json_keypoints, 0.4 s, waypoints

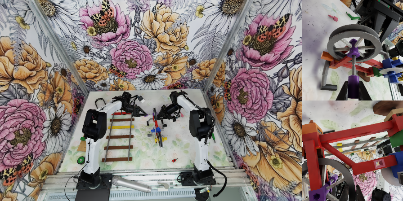R 359 -86 132, -23 79 -58, -97 -13 21, 10. L 395 9 127, -20 -90 -38, -80 -8 60, 15. Camera -98 -26 885, 63 -1 -77, -3 -100 0
{"right": {"points": [386.0, -179.9, 201.3, 373.1, -83.8, 129.0, 344.2, -87.6, 135.3]}, "left": {"points": [418.7, 117.4, 172.8, 380.9, 7.7, 137.5, 408.9, 10.4, 116.6]}}

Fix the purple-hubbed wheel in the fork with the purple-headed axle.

{"right": {"points": [386.1, -179.9, 201.3, 368.3, -84.4, 130.1, 349.0, -87.0, 134.3]}, "left": {"points": [419.8, 108.1, 176.7, 388.5, -0.5, 135.0, 404.6, 1.3, 123.2]}}
